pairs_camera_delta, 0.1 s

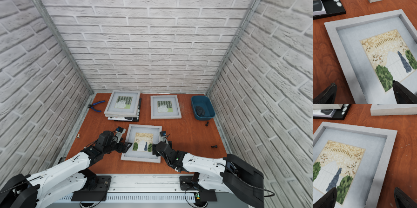R 15 268 740, -36 -10 93, 93 -6 36, 86. L -207 257 746, 48 5 88, 85 22 -48, 83. Camera 802, 1 -63 -78

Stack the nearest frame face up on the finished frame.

R: position x=-1 y=+14 z=+24 rotation rx=+0.2 ry=-0.3 rz=-0.8 grip=-1 | L: position x=-1 y=+12 z=+26 rotation rx=+1.3 ry=+0.6 rz=+0.0 grip=-1
